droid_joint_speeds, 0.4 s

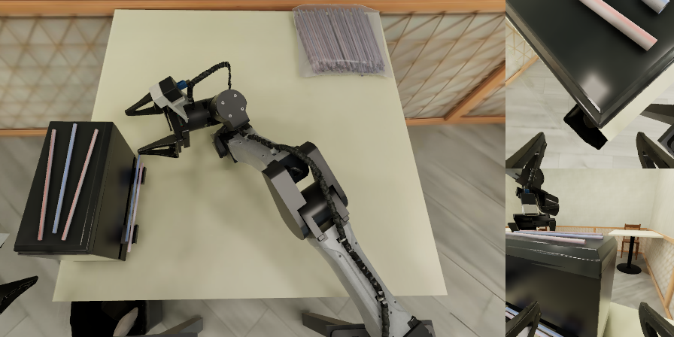R joints 33 164 122 75 -75 32, 410 230 138, -35 93 14, 94 35 0, 91. L joints 68 90 69 -82 33 115, 168 405 142, 44 -37 -82, -68 -74 -3, 87. Camera 107 33 660, 38 -4 -92, -4 -100 3

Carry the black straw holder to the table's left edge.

[-0.04, 0.01, 0.12, 0.01, -0.03, 0.12, 0.00, 0.02, 0.01, 0.08, -0.09, 0.00, 0.02, 0.00]
